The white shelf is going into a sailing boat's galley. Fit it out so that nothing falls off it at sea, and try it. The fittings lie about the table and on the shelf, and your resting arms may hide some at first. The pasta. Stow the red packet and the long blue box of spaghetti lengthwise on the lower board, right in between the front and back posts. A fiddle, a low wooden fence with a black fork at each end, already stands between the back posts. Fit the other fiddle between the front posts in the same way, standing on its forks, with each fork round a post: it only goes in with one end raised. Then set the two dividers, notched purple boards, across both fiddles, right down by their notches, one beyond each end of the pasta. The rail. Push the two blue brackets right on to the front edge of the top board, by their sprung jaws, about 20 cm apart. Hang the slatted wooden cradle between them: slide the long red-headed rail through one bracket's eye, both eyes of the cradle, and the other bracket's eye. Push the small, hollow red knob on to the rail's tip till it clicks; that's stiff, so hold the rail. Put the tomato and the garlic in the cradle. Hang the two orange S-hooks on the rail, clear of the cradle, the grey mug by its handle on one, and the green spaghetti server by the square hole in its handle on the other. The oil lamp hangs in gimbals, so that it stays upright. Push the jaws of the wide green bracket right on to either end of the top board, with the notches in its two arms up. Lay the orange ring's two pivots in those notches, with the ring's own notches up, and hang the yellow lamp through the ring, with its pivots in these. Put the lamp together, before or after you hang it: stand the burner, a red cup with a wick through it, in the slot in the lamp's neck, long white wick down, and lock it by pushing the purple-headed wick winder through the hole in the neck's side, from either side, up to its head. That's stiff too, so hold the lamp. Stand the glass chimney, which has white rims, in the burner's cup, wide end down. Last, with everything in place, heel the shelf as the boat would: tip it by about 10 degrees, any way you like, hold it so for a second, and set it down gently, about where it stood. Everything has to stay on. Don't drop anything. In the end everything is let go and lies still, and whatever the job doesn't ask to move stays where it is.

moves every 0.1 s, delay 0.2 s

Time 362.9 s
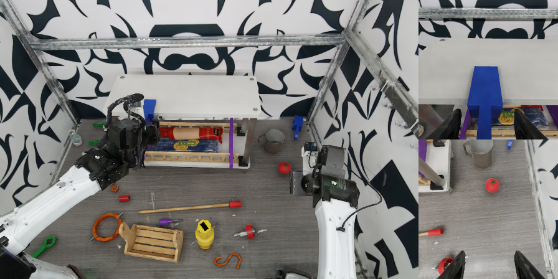C550 R568668349505582557600499493058 L450635386502526596600500497061

L498501499
L498501499
L498501499
hold
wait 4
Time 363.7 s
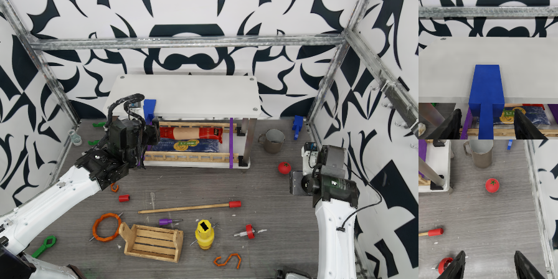C550 R568668349505582557600499493058 L450636386502527596600501498061

hold
R505506513502501501500 L500495489
R510512526504502501500 L500493479
R514518537506502502500 L500490469
R511514530506502502500 L498489473
R513511532509502502495 L495488473
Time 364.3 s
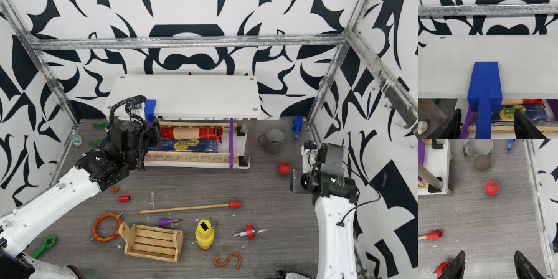C550 R570671354505582558600499493058 L451636382502528596600503497061

R514508536511502501495 L494491472
R517513542511503502500 L496494467
R513511532508502502500 L495495475
R514509532510503501500 L490497475498498498500
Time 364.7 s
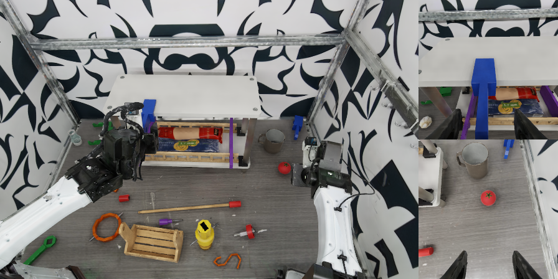C550 R574676363506579562600500491053 L451632373503527596600503496061

R516507535512503501500 L486502473497498498500
R520513541512503501500 L486506467496498498500
R516510531509503501500 L489504475497498498500
R515508531510503500495 L480511480494497498500
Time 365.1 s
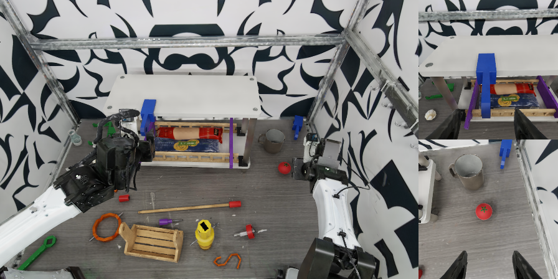C550 R578681373507574566599501489053 L449631365503528596600503496061

R516506533512503500495 L471520483490496499500
R520511539513504499500 L463527480487495499500
R517510531510503500500 L470522484489497498500
R517508531511503499500 L470524486488497497500
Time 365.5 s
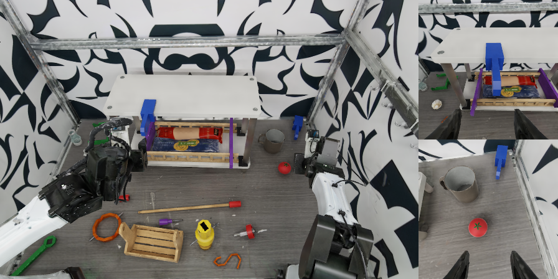C550 R583686382509570571599501487049 L442633360500534594600502500061

R519505534513504498500 L470528489486498497500
R521508539514505498500 L465532489483498497500
R518505531512504498500 L474526490486500497500
R520501533513505497500 L475526489486501497500
